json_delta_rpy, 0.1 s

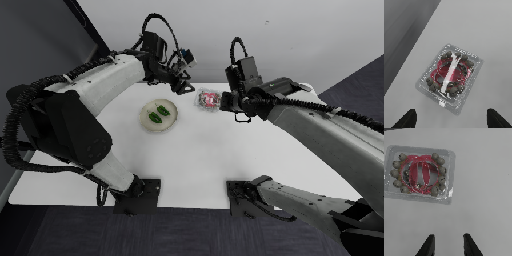R 341 -150 181, 55 -6 -83, -13 -99 -2, 30. L 437 18 201, 23 -79 -57, -96 -28 0, 70. Camera 60 2 568, 39 2 -92, 2 -100 -1

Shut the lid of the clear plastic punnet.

{"right": {"grip": 0.77}, "left": {"position": {"x": 0.0, "y": -0.1, "z": 0.3}, "grip": 1.00}}
